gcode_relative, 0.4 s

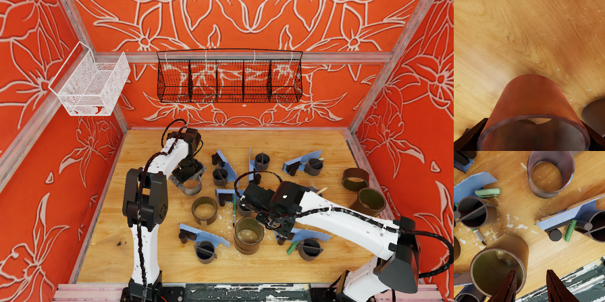R 188 -80 159, 26 -10 -96, -52 -85 -6, 33. L 394 215 73, 0 2 -100, 71 -71 -1, 85. Camera -126 68 894, 64 0 -77, 0 -100 0

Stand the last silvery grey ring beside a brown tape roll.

T1 G91 G1 X-8.5 Y17.4 Z-4.4 A0.6 B1.8 C1.1 S31.6
T2 G91 G1 X-1.0 Y0.6 Z-11.0 A0.2 B0.8 C0.0 S45.4
